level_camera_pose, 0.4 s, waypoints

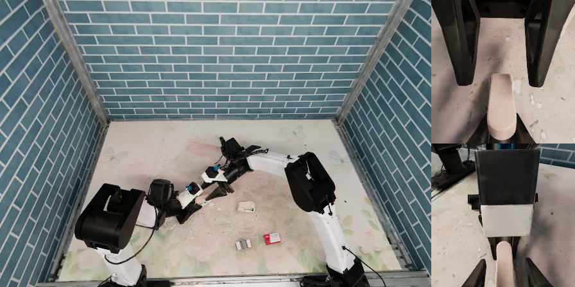R -22 814 447, -79 43 -44, -49 -1 87, 43. L -54 866 428, 72 56 41, 50 -1 -86, 26. Camera 880, 1 77 64, 100 -2 0
R494703362421543456451499587043 L486717357572556541550499414026

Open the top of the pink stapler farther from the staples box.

R491707360422543455450500587036 L486717357572556541550499414021
